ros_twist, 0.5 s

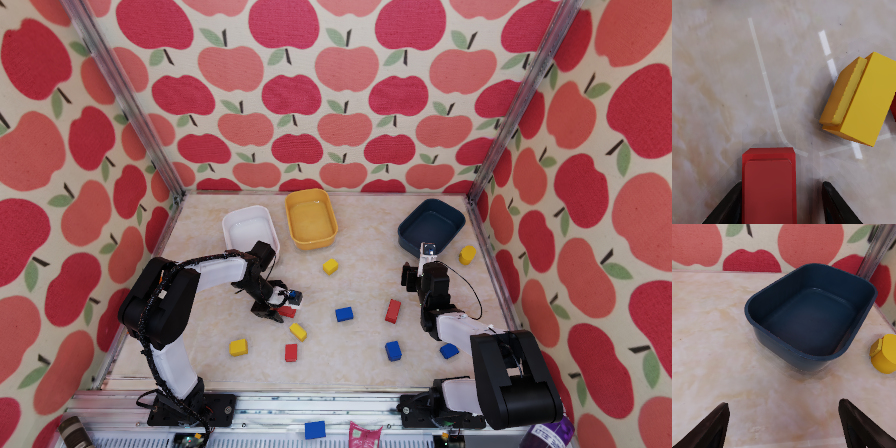R 362 -297 102, 88 -9 -46, -7 -100 6, 80. L 255 112 16, -17 -47 -87, -96 27 4, 55. Camera -115 -41 894, 63 0 -78, 0 -100 1

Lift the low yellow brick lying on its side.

right_twist: {linear: {x: -0.077, y: 0.066, z: 0.037}, angular: {x: 0.16, y: 0.33, z: -0.27}}
right_gripper: {position: 0.080}
left_twist: {linear: {x: 0.002, y: 0.014, z: 0.044}, angular: {x: 0.01, y: 0.02, z: 0.03}}
left_gripper: {position: 0.056}
